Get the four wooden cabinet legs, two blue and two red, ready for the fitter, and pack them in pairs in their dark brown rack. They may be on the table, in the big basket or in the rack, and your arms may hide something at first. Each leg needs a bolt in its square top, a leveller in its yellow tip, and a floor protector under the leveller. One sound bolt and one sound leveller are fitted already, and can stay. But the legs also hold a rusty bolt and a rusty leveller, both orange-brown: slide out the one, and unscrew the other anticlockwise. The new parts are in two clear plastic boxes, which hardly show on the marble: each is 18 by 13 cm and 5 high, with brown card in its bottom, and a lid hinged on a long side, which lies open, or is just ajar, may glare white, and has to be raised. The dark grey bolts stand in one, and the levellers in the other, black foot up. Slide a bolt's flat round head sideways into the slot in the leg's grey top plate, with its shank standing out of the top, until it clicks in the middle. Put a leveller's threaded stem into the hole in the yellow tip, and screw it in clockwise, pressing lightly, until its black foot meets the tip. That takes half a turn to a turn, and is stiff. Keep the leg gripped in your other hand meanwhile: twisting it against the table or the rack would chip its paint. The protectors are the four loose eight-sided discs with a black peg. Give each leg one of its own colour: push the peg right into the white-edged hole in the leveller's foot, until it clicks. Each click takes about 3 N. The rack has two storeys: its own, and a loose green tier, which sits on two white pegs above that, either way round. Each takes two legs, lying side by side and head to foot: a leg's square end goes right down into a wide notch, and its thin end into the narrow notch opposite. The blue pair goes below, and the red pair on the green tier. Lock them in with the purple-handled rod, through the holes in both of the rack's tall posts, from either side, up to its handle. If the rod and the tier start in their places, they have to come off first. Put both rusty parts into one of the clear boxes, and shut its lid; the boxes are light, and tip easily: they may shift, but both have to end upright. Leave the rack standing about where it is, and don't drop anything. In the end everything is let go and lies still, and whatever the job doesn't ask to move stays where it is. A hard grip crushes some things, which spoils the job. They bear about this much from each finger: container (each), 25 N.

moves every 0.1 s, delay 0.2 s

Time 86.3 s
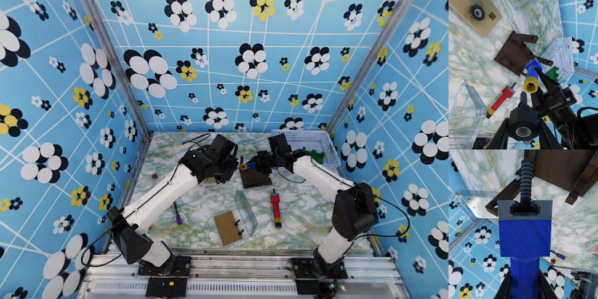C550 R529684376434569529520554418026 L511661357544576548541436565028

L505481506508492485490
L504481505508494487490
L502483504507495489490
L502484504507495490490
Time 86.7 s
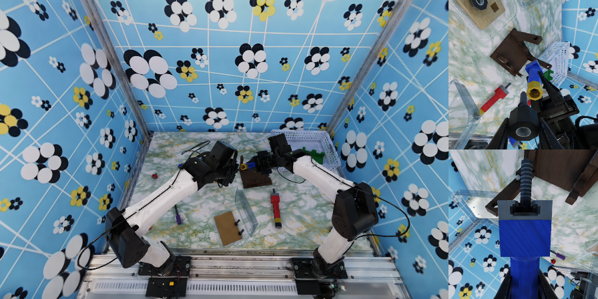C550 R529684376434569529520554418026 L512665357546573551531433568028

L502482503507496490490
L501483503507496490490
L501482502507496491490
L501480502507496491490
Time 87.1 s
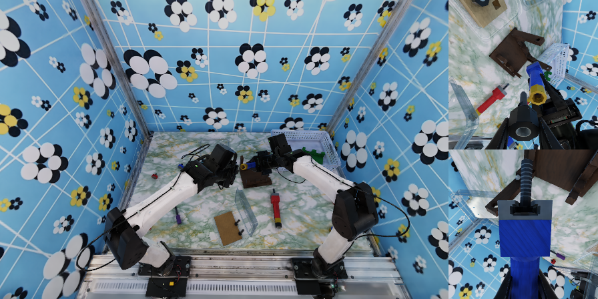C550 R529684376434569529520554418026 L512667358547572551527433569028

L501478502507497492490
L500477502507497493490
L500477502507498493490
L499477502507498494490
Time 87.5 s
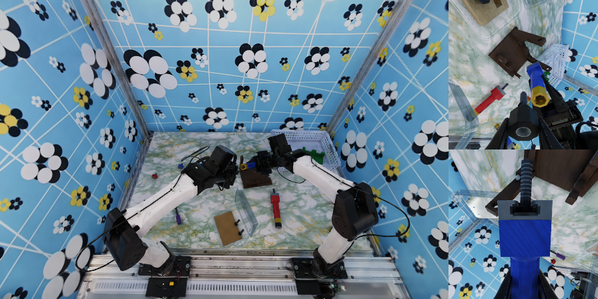C550 R529684376434569529520554418026 L513668358548571552524432570028

L499478502507498494490
L499480502506498495490
L500488501504499497490
L501497501
